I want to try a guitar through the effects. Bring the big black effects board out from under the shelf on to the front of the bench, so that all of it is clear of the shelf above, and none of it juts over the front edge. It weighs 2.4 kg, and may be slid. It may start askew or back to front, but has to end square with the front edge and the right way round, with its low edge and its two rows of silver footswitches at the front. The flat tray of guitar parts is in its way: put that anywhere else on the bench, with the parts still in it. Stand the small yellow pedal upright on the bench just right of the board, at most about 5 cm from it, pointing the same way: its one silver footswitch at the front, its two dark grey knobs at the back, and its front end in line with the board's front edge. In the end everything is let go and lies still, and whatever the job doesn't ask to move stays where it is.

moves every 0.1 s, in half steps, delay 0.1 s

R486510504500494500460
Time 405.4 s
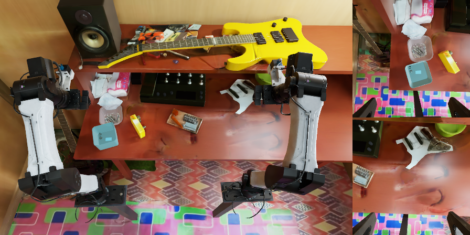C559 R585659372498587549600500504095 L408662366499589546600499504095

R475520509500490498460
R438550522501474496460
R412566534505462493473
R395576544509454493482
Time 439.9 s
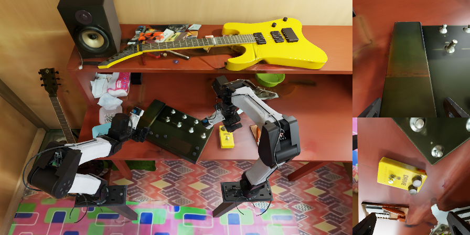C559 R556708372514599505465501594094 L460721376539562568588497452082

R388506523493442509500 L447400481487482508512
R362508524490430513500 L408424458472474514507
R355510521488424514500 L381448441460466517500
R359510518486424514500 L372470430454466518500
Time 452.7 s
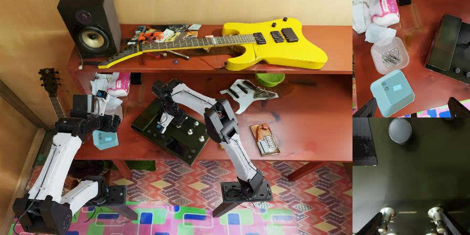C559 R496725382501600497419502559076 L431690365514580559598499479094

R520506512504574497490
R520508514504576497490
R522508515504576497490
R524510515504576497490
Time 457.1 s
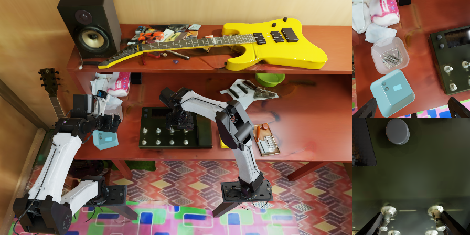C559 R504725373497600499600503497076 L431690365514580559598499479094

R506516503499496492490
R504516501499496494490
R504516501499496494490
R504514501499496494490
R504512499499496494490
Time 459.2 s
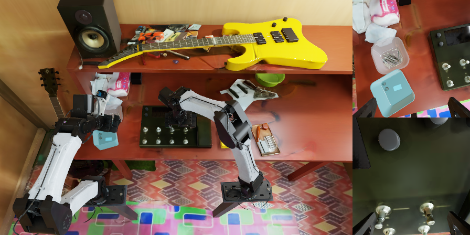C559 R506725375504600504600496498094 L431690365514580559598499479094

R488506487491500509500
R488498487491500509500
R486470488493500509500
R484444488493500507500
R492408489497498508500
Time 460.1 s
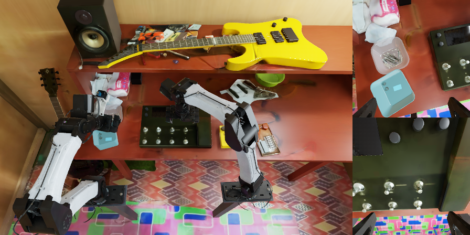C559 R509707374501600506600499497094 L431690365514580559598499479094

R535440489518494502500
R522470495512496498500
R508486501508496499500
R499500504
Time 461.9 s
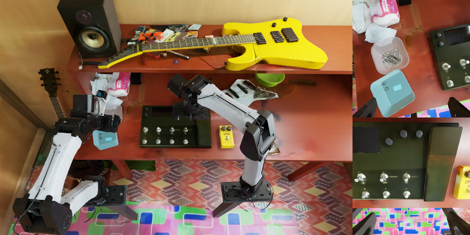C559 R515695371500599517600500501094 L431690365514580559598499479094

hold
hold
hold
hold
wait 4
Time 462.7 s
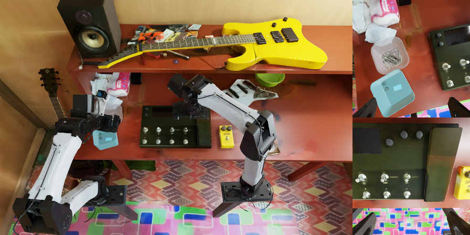C559 R515695371500599517600500500094 L431690365513580559598499479094

hold
hold
hold
hold
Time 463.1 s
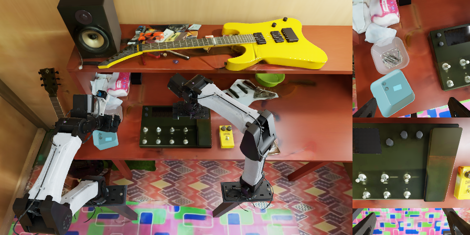C559 R515695371500599517600500500094 L431690365513580559598499479094

done
